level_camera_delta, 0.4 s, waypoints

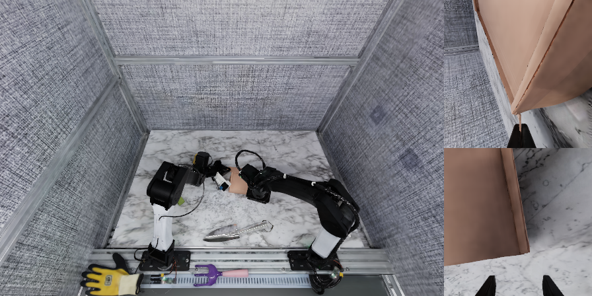R 166 837 377, 6 99 15, 95 -1 -30, 42. L 34 842 541, 83 42 37, -40 90 -14, 2. Camera 881, 0 77 64, 100 0 0

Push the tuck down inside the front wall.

R500500500500501501501 L504491509506498498498
